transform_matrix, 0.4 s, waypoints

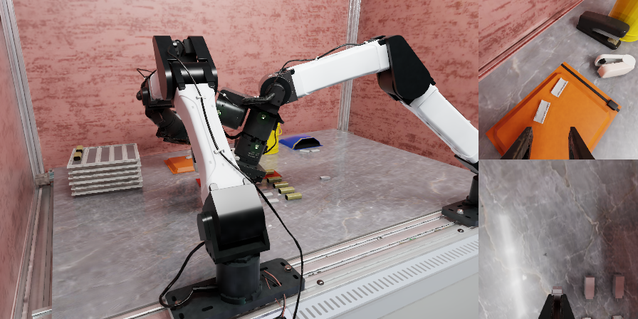R 237 204 46, 9 35 -93, 99 -17 3, 9. L 592 181 77, 49 -58 -65, -77 -64 0, 37. Camera -370 485 360, 85 -42 -32, -44 -90 0
right matrix: 0.145 0.986 0.085 0.237 0.921 -0.166 0.353 0.204 0.362 0.027 -0.932 0.046; gripper: 0.009
left matrix: 0.418 -0.766 0.488 0.592 -0.496 -0.643 -0.584 0.181 0.761 0.002 -0.649 0.077; gripper: 0.037

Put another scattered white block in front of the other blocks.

right matrix: 0.145 0.988 0.053 0.235 0.931 -0.154 0.331 0.201 0.335 0.002 -0.942 0.016; gripper: 0.003
left matrix: 0.418 -0.765 0.489 0.592 -0.497 -0.644 -0.582 0.181 0.760 0.001 -0.649 0.077; gripper: 0.038
